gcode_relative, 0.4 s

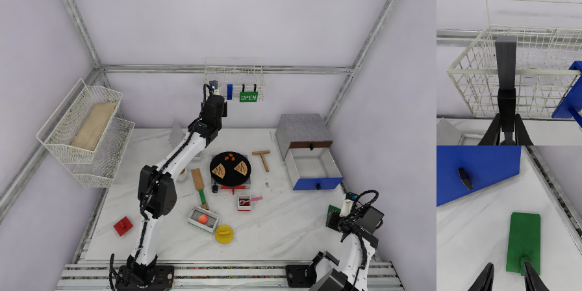R 196 -427 74, 61 -20 -77, -35 -94 -4, 35. L 593 61 344, 99 -1 -16, 0 -100 3, 14. Camera -126 54 890, 65 -1 -76, 0 -100 1

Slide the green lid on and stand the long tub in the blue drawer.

T1 G91 G1 X-15.3 Y-2.0 Z0.2 A0.6 B3.9 C-2.9 S35.5
T2 G91 G1 X0.0 Y0.0 Z0.0 A0.0 B0.0 C0.0 S0.0
